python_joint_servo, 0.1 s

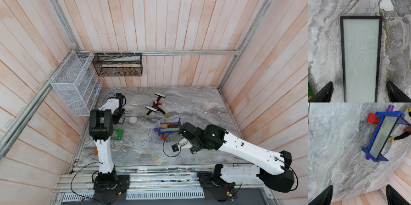R joints 60 68 68 -72 21 -56, 173 -134 198, 45 6 -89, 82 37 43, 80. L joints -1 124 93 -54 -15 -74, 425 338 16, 6 26 -96, 96 -28 -1, 83. Camera -117 59 880, 63 -1 -78, -2 -100 0
right.servo_j([1.041, 1.190, 1.183, -1.265, 0.374, -0.986])
right.gripper.move(0.080)
left.servo_j([-0.018, 2.165, 1.616, -0.951, -0.256, -1.299])
left.gripper.move(0.083)

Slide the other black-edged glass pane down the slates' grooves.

right.gripper.move(0.081)
left.servo_j([-0.016, 2.170, 1.616, -0.941, -0.246, -1.288])
